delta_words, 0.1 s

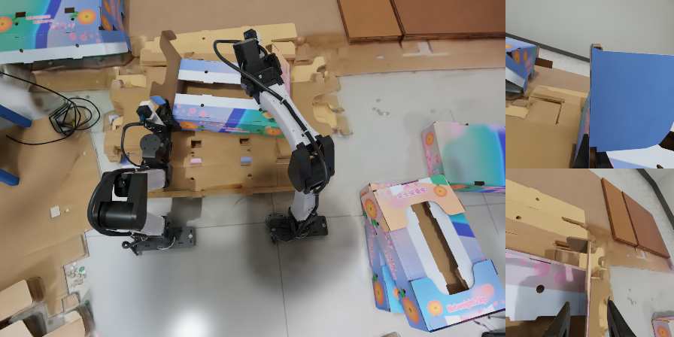R 80 721 642, 36 49 79, 82 -57 -2, 33. L -260 792 529, 2 -13 99, 95 -30 -6, 3. Camera 1017, 3 93 36, 100 -3 0

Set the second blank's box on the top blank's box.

R right 1 down 3 away 1 tipright 1 open 1 L left 1 up 3 ccw 1 close 3
